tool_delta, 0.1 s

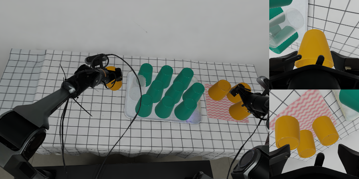R 507 676 314, 12 86 50, -74 -26 61, 99. L -54 706 417, 26 83 49, -94 33 -6, 81. Camera 838, 7 89 45, 100 -8 0

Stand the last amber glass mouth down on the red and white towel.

R517540480487506507501 L498491472511501487459
